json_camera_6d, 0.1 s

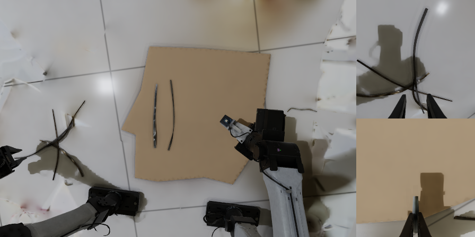R 230 63 674, 4 -6 100, 61 -79 -8, 8. L -558 130 690, 7 -7 100, -47 -88 -3, 30. Camera 746, -5 7 -100
{"right": {"position": [0.230, 0.063, 0.674], "rotation": [-0.792, -0.610, -0.006, 0.609, -0.790, -0.076], "gripper": 0.008}, "left": {"position": [-0.558, 0.130, 0.690], "rotation": [-0.882, 0.463, 0.090, -0.467, -0.884, -0.028], "gripper": 0.030}}

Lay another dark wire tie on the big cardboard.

{"right": {"position": [0.240, 0.068, 0.674], "rotation": [-0.753, -0.658, -0.012, 0.657, -0.750, -0.077], "gripper": 0.000}, "left": {"position": [-0.557, 0.130, 0.703], "rotation": [-0.881, 0.464, 0.090, -0.468, -0.883, -0.030], "gripper": 0.031}}
